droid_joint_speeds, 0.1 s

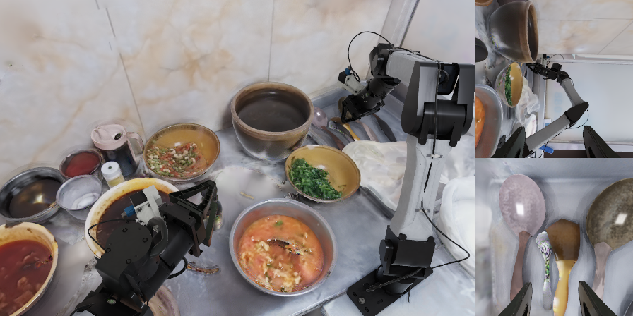R joints -36 123 100 -52 -14 -33, 409 -591 66, 35 4 -94, -1 -100 -5, 48. L joints -56 86 40 45 6 -92, 241 -42 239, 48 -88 -1, 4 1 100, 59. Camera -74 84 710, 58 -34 -74, -50 -87 0

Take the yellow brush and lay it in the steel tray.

[0.04, -0.51, -0.36, -0.06, 0.04, 0.12, 0.47, 0.00, 0.00, 0.00, 0.00, 0.00, 0.00, 0.35]
